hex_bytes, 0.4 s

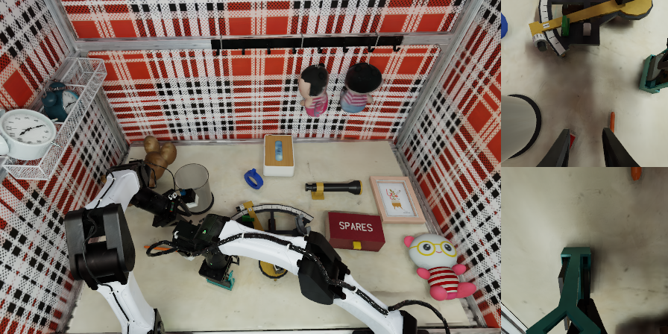R -98 837 310, -1 100 2, 34 -2 94, 4. L -203 775 445, 64 77 0, 0 -1 -100, 29. Camera 898, -1 77 64, 100 1 0

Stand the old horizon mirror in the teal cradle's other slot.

8088017FB7F77FE803D39800800800800800800AF2
